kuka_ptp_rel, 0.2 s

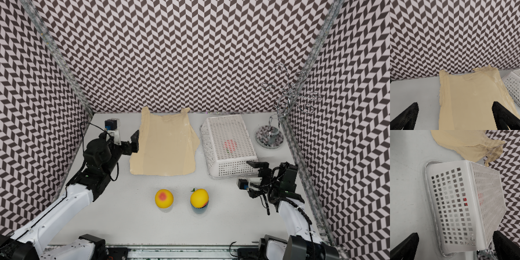R joints -15 63 25 -6 -42 -96, 292 -268 110, 68 50 -53, 65 -9 75, 95. L joints -15 65 41 16 -7 -1, 389 222 271, 98 -15 -16, -15 -99 0, 91. Camera -109 -55 892, 63 1 -78, 0 -100 -1

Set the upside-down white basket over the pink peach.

R: PTP_REL {A1 1.52, A2 -3.49, A3 3.95, A4 -6.22, A5 6.47, A6 5.10}
R: GRIP(94.4)
L: GRIP(91.4)
